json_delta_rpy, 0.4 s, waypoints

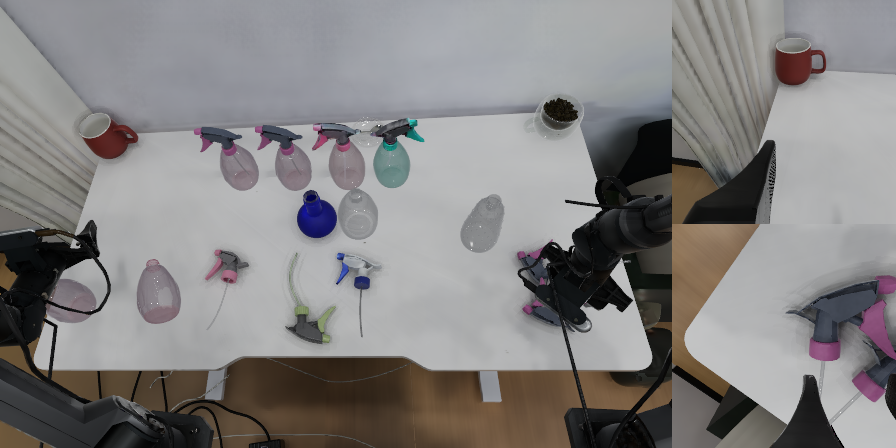R 249 -348 92, -1 -19 -98, 75 65 -14, 47. L 372 588 168, 92 15 -37, 15 -99 -2, 98. Camera 2 -1 850, 47 9 -88, 0 -100 -10

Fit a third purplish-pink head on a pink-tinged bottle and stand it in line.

{"right": {"position": {"x": -1.4, "y": 0.0, "z": -1.2}, "rotation": {"roll": 0.6, "pitch": -0.8, "yaw": 1.2}}, "left": {"position": {"x": -136.9, "y": 39.1, "z": -26.5}, "rotation": {"roll": -2.1, "pitch": 5.0, "yaw": -0.8}, "grip": 1.00}}
